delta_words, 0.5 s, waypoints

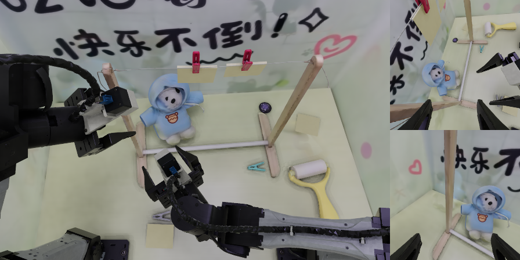R -74 601 197, -54 22 81, 83 -3 56, 84. L -131 462 232, 65 64 41, 31 28 -91, 57. Camera 872, 0 91 41, 100 0 0

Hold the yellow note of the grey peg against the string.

R left 15 down 89 near 68 tipnear 39 ccw 1 tipright 11 close 1 L left 69 down 109 away 4 tipnear 4 ccw 16 tipleft 39 open 1
